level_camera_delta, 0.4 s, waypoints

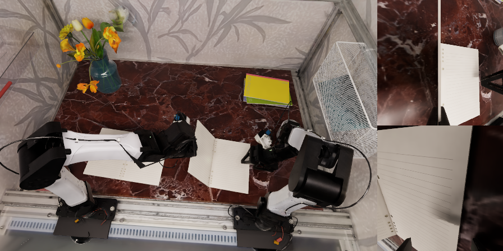R 251 828 346, -53 85 6, 84 53 -14, 62. L 36 744 373, 56 73 40, 82 -54 -16, 2. Camera 860, 2 85 53, 100 -2 0

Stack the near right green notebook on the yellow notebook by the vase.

R498500502500500500499 L498486485516499496498
